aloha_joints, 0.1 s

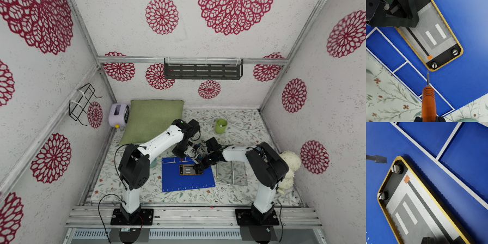R joints 32 108 53 -13 -42 5, 250 -13 18, -11 71 -70, 55 -54 -64, 0. L joints -41 110 98 -78 1 82, 268 61 132, 1 -1 -100, -83 56 -2, 13. Camera -132 71 868, 66 -1 -75, 0 -100 2
[-0.722, 1.925, 1.711, -1.358, 0.013, 1.432, 0.14, 0.566, 1.886, 0.926, -0.218, -0.741, 0.093, 0.00]

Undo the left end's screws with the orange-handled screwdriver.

[-0.737, 1.920, 1.705, -1.360, 0.007, 1.460, 0.00, 0.566, 1.895, 0.929, -0.235, -0.728, 0.092, 0.00]
